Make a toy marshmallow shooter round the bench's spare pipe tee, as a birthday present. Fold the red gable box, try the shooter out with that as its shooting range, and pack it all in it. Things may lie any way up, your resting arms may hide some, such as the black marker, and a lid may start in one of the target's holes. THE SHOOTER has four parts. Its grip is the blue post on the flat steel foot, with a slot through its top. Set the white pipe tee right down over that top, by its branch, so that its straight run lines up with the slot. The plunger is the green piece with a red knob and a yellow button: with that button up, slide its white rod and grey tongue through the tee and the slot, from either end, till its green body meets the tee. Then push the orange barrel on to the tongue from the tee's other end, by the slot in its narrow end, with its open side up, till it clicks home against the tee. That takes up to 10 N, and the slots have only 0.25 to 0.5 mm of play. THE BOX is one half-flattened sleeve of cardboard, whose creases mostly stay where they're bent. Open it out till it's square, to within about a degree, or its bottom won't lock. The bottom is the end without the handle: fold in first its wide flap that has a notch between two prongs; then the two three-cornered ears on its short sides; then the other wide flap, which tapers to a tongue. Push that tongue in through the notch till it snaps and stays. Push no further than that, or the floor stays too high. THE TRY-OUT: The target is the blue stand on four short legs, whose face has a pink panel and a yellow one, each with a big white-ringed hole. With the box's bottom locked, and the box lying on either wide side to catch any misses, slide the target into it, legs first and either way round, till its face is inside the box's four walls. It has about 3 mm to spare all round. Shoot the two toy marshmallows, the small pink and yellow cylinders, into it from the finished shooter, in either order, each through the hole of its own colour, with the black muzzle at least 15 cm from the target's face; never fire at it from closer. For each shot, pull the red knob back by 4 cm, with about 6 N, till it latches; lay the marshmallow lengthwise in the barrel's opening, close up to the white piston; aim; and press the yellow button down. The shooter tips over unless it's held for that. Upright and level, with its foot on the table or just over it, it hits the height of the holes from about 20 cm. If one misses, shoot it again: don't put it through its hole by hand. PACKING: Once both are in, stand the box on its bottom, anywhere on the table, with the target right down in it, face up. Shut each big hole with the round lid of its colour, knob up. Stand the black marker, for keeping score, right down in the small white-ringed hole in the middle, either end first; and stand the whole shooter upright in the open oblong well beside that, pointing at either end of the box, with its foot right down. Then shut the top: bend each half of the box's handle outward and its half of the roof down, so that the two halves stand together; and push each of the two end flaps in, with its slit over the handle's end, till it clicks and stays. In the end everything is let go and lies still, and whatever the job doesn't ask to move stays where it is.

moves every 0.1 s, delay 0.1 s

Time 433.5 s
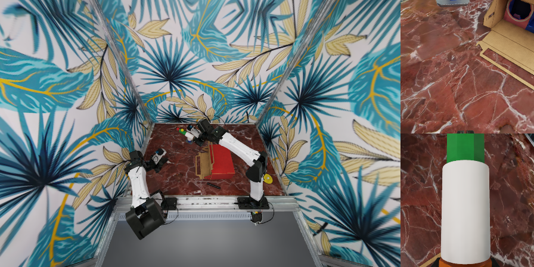C551 R493663368450576542551486585033 L449677335563552557567500426008

R539445521510509508490 L543505488504512492512
R532448516509508507490 L533502491503508494500
R536452517509507506490 L531501493504507494519
R539456517508506505490 L533502494504508493519
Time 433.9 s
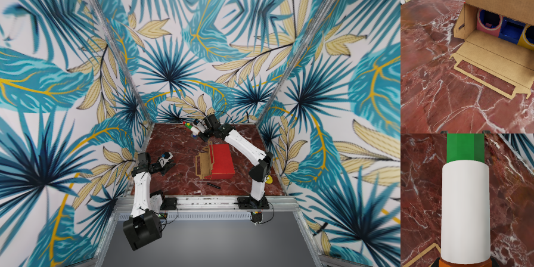C551 R503657374452573549559485580033 L461679330573546550557499418030

R542458517508505505490 L540504491504510492509
R532459511508503505490 L526501497503506494500
R534464510508503505490 L523498500504504494500
R537469509507502504490 L523498501505504495500
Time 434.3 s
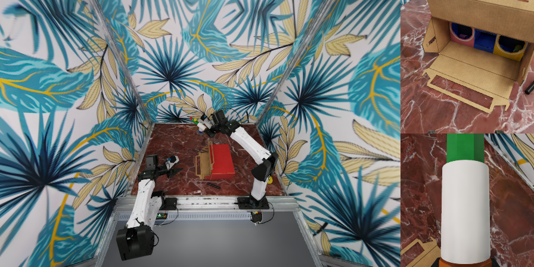C551 R514654381455572552564485575033 L472680326581540542546499411044

R541474510506502504490 L532502496504507494500
R532475508506501504490 L522500499504504496500
R534479508506501503490 L509497507504499498500
R535482507505500503490 L500496511504495500500
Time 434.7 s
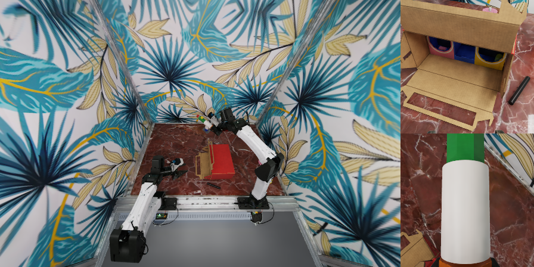C551 R525654385457573553567486573033 L481681323588534533536498407044

R537484506504499503490 L498500509503495501500
R529480505506499504490 L498501507502496501500
R531482504506500503490 L498502506502496501500
R533485502506500503490 L498502505502497501500
